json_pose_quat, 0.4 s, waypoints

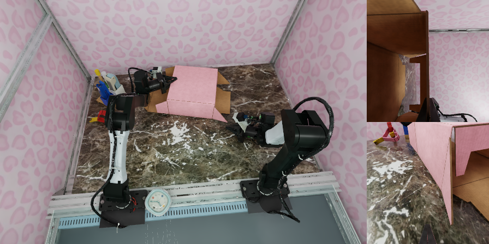R 290 -198 36, 49 80 -34, 85 -53 -3, 0. L 557 43 124, 28 -96 1, 0 1 100, 2. Camera -164 39 869, 52 -2 -85, -8 -100 -3
{"right": {"position": [0.290, -0.198, 0.036], "rotation": [0.289, -0.720, -0.389, -0.498], "gripper": 0.000}, "left": {"position": [0.557, 0.043, 0.124], "rotation": [0.703, 0.697, 0.100, 0.099], "gripper": 0.002}}

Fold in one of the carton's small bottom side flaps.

{"right": {"position": [0.361, -0.201, 0.051], "rotation": [0.254, -0.718, -0.380, -0.525]}, "left": {"position": [0.552, 0.045, 0.094], "rotation": [0.689, 0.710, 0.131, 0.068], "gripper": 0.000}}
